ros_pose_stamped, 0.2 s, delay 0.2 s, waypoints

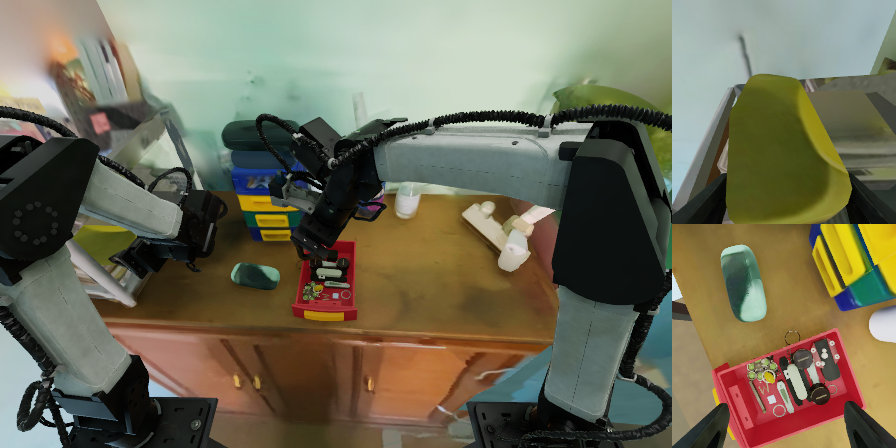R 282 53 138, 15 37 -92, 92 -40 -1, 81. L 306 447 93, 17 96 -22, 98 -17 0, 82. Camera -90 1 564, 70 2 -72, 2 -100 -1
right_pose: {position: {x: 0.2820, y: 0.0531, z: 0.1382}, orientation: {x: -0.818, y: -0.537, z: -0.169, w: 0.115}}
right_gripper: {position: 0.0805}
left_pose: {position: {x: 0.3055, y: 0.4466, z: 0.0935}, orientation: {x: -0.599, y: -0.501, z: -0.478, w: 0.402}}
left_gripper: {position: 0.0816}

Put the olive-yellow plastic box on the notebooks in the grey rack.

right_pose: {position: {x: 0.2714, y: 0.1108, z: 0.1095}, orientation: {x: -0.771, y: -0.594, z: -0.179, w: 0.143}}
right_gripper: {position: 0.0803}
left_pose: {position: {x: 0.3064, y: 0.4547, z: 0.0953}, orientation: {x: -0.591, y: -0.498, z: -0.481, w: 0.414}}
left_gripper: {position: 0.0412}
